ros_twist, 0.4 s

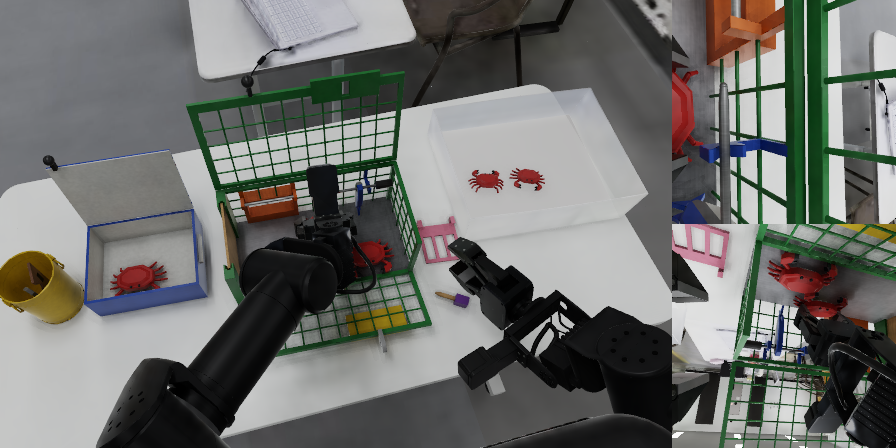R 417 -202 150, 90 34 -29, 25 15 96, 54. L 593 -24 34, 68 -6 -73, -8 -100 1, 65. Camera 153 62 863, 46 -11 -88, -24 -97 0

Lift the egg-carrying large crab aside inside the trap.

right_twist: {linear: {x: 0.000, y: 0.000, z: 0.000}, angular: {x: 0.00, y: 0.00, z: 0.00}}
right_gripper: {position: 0.054}
left_twist: {linear: {x: -0.038, y: 0.003, z: 0.031}, angular: {x: 0.00, y: 0.00, z: 0.00}}
left_gripper: {position: 0.058}
